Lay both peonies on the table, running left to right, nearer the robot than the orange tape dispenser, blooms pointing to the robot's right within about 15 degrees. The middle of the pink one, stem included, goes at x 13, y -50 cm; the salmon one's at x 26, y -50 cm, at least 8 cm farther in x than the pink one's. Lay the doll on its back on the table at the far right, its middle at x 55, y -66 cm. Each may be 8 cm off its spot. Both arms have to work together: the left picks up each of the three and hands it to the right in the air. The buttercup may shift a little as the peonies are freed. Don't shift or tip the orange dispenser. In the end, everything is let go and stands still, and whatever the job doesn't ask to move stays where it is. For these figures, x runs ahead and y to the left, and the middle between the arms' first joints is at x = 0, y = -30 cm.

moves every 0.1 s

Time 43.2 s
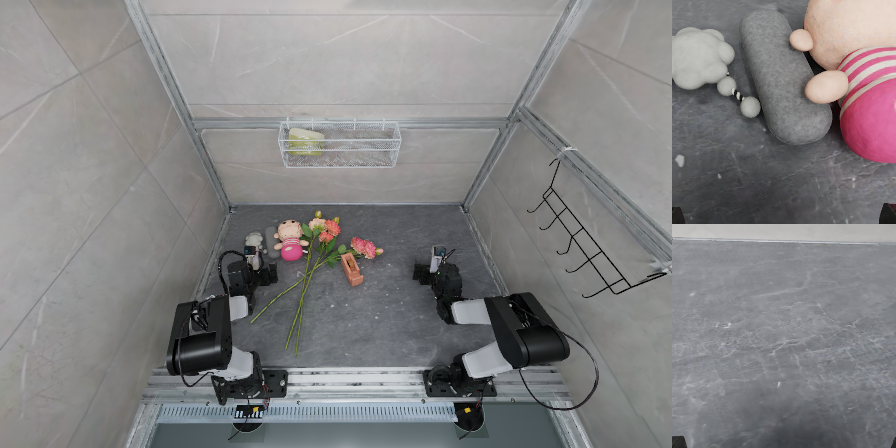C550 R587699378505538592600495497095 L432704375505552586600490500095

R500493499498498500500 L500494496498500500500
R500487497496497500500 L501489492497500500500
R499468495493492500500 L503474483493501500500
R498452495491489500500 L504462476491502501500
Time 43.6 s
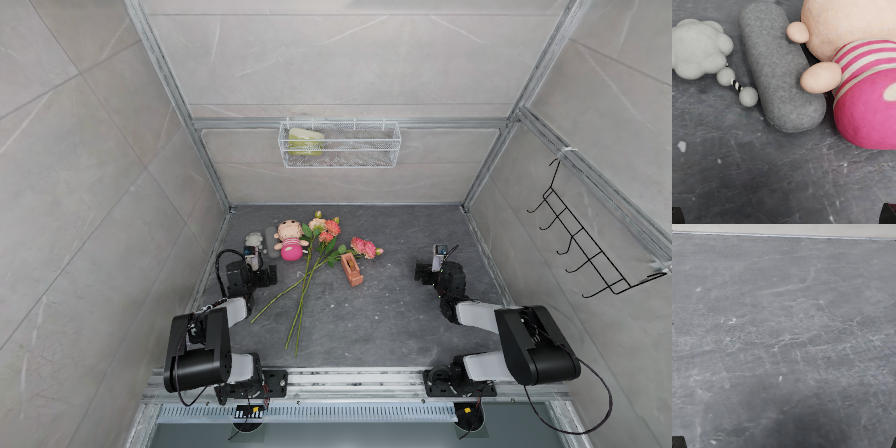C550 R587697377502542591600495500095 L432702372505555584599490500095

R494449492487483499500 L510461465485504502492
R489462485481479498500 L516472453478506503492
R482485479477475497490 L525496439470509504481
R477498476477472497490 L530513429464510505485
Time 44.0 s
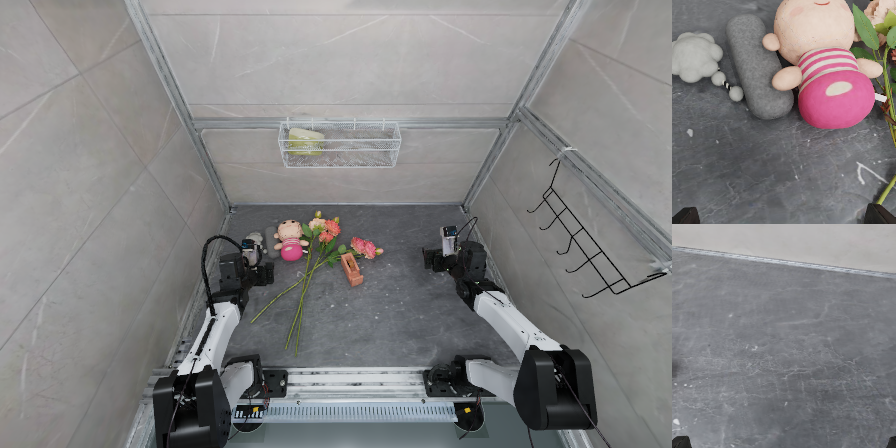C550 R587677378490547588599494514091 L436686364508561579600492497081

R474501476479470498488 L533521422462511507477
R473496478483470498493 L532520421462511509484
R472491481486469497489 L529515421464510510477
R472490482487469497492 L525511422466508511485
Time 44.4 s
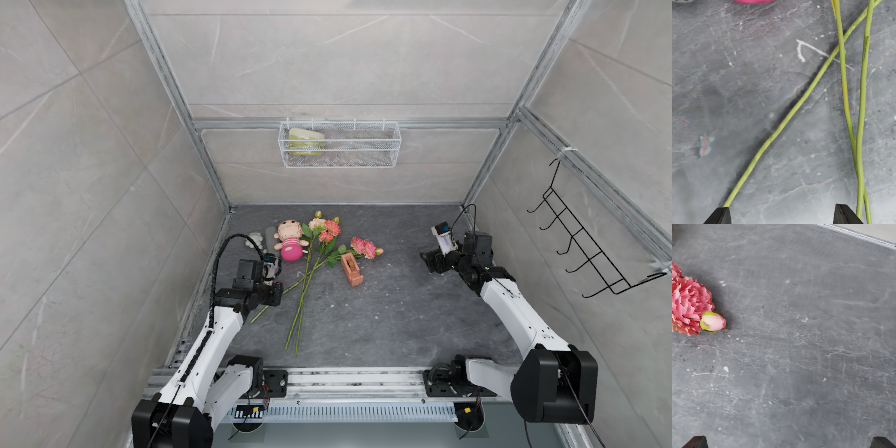C550 R579674373468563571590496544074 L452691341514587548598496480048

R473489482488469497489 L520513427469505512477
R474488481489470496493 L516514432472503512484
R475488480490470496489 L508520447478499511490
R475487479490470495492 L502525461483496509500
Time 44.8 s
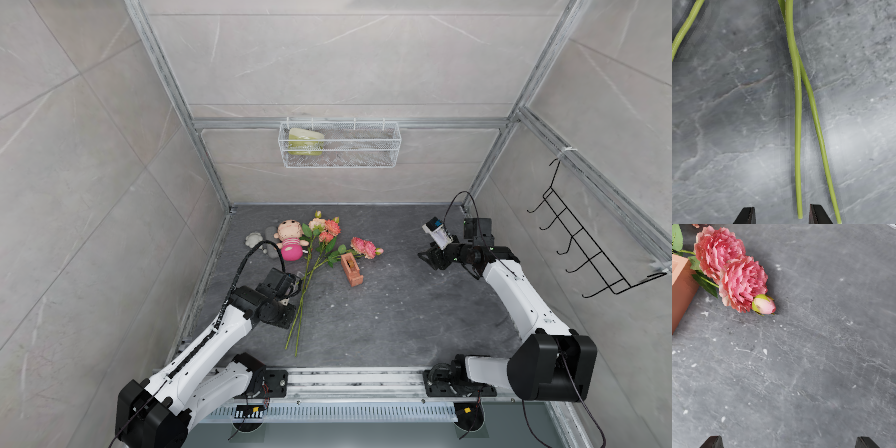C550 R573670371454571554574497567060 L461696322509597523595498469027

R475487478490470495489 L496527478490494506500
R473487477490469495493 L493530486494495505500
R475488477491471495491 L494521494497496503500
R478490477491473495494 L497513500500497502500
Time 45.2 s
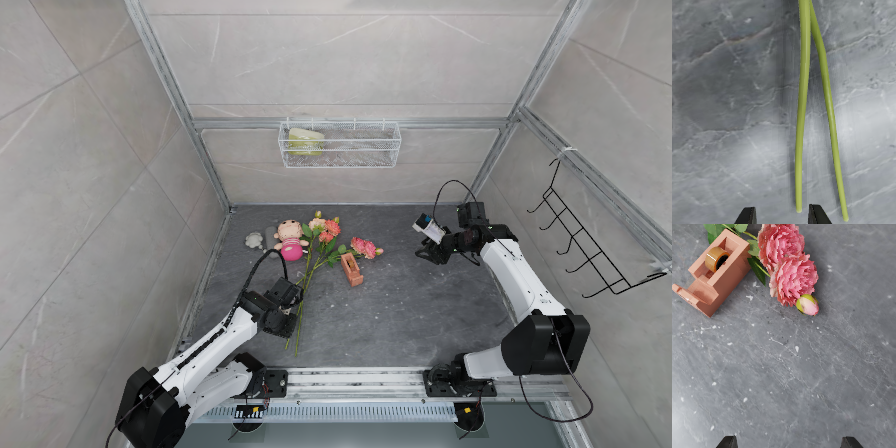C550 R567666369448577536554497584048 L460704317505599516596500473027

R483492478492479496500 L498506502
R486494480493483498500 L498504500
R490495483495488499500 L497503499
R492496486496491500500 L496502498
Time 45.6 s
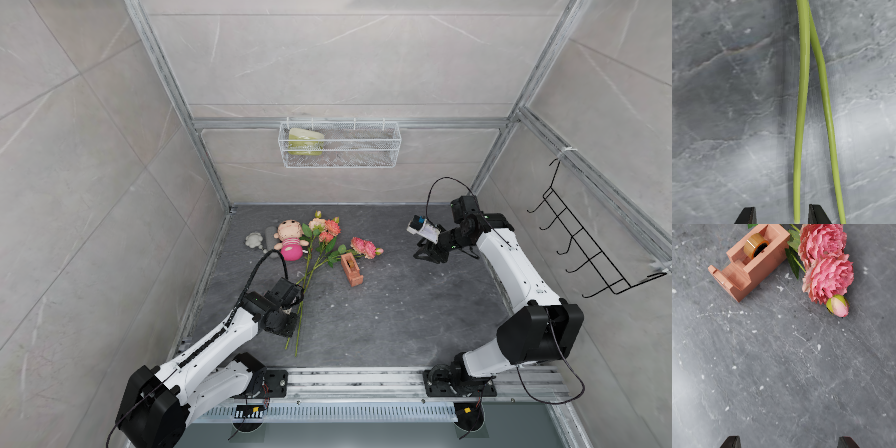C550 R564665366447581525541499591046 L460705318505598518597500474027

R493496489497494501500 L496502497
R494496492497496502500 L496502497
R495496494498497502500 L495502497
R495495495498497502500 L495502497
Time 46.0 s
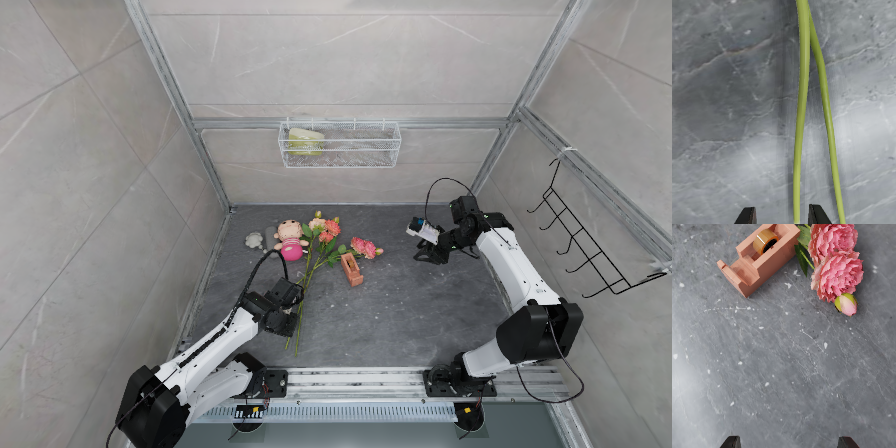C550 R564665364447582523539499592046 L460705318505598518597500474027

R495495495498498502500 L496502497
R495495495498498502500 L496502496
R495496495498498502500 L496502497
R495495495498498502500 L495502497
R495495496498498502500 L496502497
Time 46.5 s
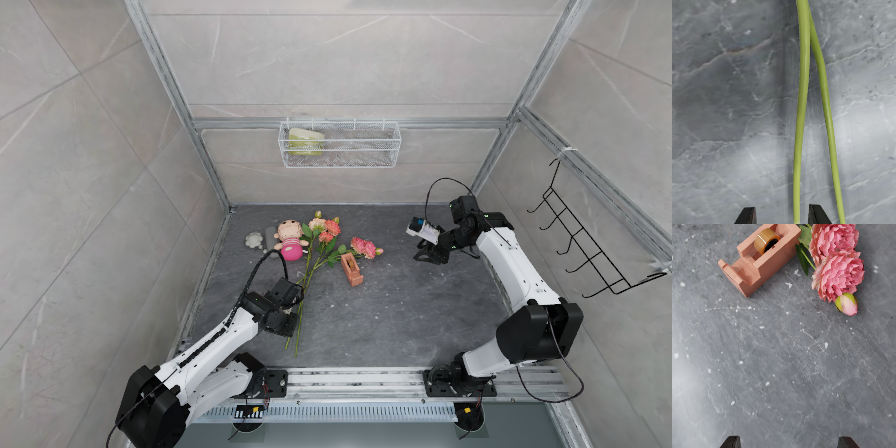C550 R564665364447582522538500592046 L460705318505598518597500474027

R494495496498498502500 L496503497
R495496496498498502500 L496502497
R495496495498498502500 L495502497
R495496495498498502500 L495502496
R495496495499498502500 L495502496
R495496495499498502500 L496502496
R495496495499498502500 L495502496
R495496495499498502500 L495502496
R495496495499498502500 L495502496
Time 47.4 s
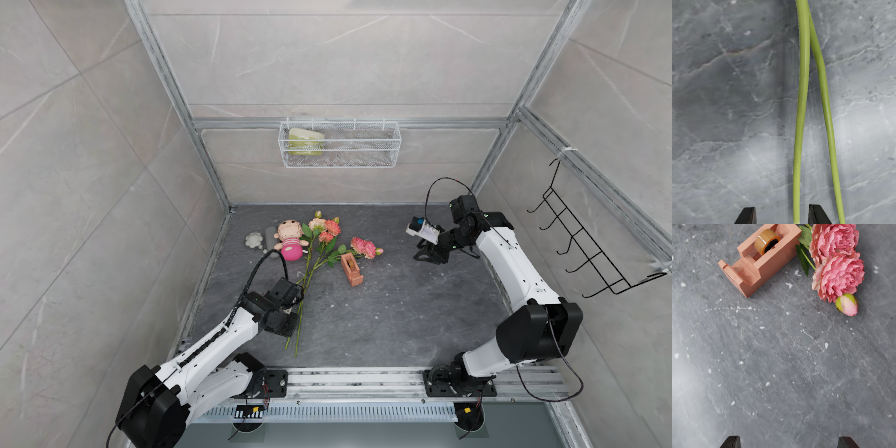C550 R564665364447582522538500593046 L461705319505598518597500474027

R495496495499498502500 L495502496
R496496496 L495502496
R498496498 L496502496
R499497499 L496502497
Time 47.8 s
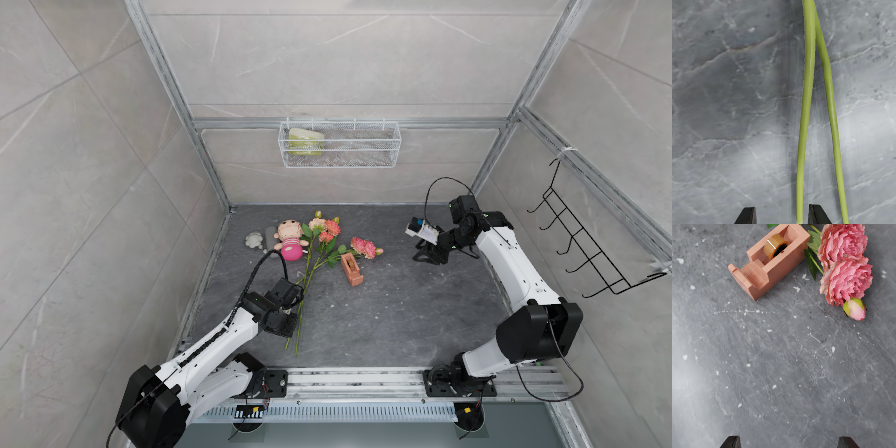C550 R563664363445581520537501593046 L460705318504598518597501474027

L498501497
L498501498
L498501498
L500503499
L502505499
L504507501
